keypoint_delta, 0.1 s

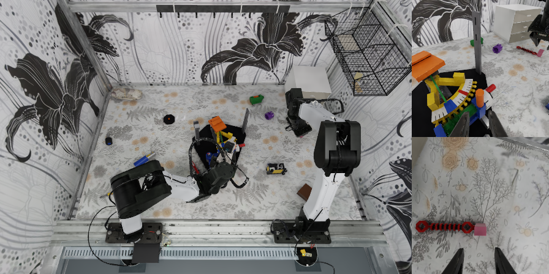R 416 842 540, 45 88 15, 31 1 -95, 36. L 93 790 404, 43 30 85, 89 0 -45, 20. Camera 903, -1 86 52, 100 1 0

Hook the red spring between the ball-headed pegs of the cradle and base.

R500501500506499496503498505 L500500500504500498496500502
